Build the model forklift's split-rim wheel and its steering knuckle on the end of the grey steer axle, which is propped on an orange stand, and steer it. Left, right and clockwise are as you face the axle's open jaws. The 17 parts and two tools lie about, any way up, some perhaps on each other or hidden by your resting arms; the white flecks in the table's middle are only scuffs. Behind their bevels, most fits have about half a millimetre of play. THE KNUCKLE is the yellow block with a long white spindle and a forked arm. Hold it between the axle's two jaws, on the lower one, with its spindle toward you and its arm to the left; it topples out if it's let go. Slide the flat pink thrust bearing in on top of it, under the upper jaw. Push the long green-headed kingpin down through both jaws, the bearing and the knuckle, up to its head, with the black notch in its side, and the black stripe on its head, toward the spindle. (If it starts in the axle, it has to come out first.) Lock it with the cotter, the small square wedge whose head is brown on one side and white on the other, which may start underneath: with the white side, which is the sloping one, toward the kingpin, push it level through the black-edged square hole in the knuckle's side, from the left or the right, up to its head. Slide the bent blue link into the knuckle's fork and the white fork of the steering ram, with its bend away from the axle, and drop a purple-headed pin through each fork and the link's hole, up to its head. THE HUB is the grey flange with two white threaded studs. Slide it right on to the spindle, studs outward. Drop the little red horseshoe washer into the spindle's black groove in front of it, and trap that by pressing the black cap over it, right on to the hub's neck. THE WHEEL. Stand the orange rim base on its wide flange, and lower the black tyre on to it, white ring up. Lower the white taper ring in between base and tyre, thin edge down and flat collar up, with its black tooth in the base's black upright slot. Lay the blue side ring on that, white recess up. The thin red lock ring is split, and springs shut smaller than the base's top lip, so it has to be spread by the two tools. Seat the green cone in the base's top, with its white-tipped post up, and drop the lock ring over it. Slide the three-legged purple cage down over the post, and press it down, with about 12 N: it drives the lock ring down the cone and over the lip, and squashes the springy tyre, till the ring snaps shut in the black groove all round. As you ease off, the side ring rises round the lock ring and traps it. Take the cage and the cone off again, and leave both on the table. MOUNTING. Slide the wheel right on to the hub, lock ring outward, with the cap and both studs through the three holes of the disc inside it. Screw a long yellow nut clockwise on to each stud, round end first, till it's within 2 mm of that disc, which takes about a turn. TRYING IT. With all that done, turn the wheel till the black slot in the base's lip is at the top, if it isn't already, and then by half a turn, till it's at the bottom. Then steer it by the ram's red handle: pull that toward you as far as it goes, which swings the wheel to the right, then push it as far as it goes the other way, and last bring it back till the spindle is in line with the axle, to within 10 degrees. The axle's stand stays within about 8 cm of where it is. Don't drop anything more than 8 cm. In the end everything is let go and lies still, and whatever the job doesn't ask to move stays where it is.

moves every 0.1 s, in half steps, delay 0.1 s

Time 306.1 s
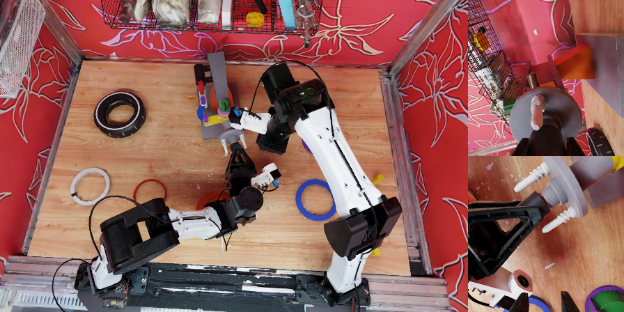C568 R520678328477597508529499596027 L503693332493505600475597493028

L497500510
L497500510
L497500510
L496500508
L499500506
hold
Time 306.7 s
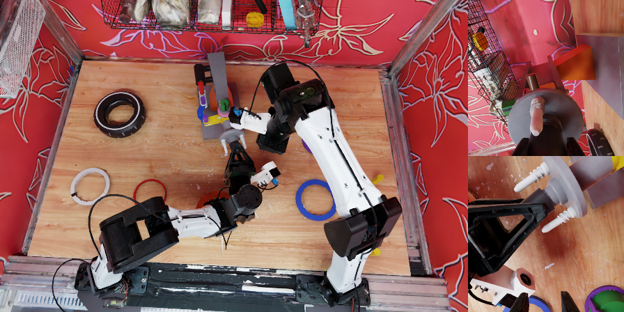C568 R520678328476597508529499596027 L503693333494506600476597493028

hold
hold
hold
hold
hold
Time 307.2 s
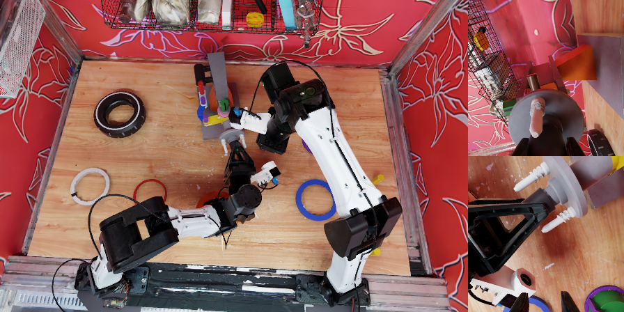C568 R520678328476597508529499596027 L503692333494505600476597493028

hold
L502502506
L504502512500502500490
L504502515
L505500516
L506502518
L505502519
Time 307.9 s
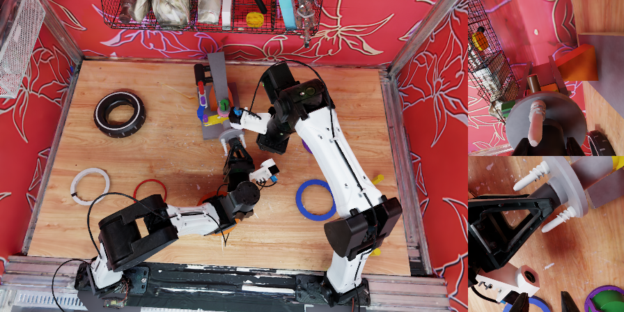C568 R520678328476597508529499596027 L502692335494505600476597493028

L502502516
L500500513
L498500514
L498500514
L498500514
L498500514
L497500512
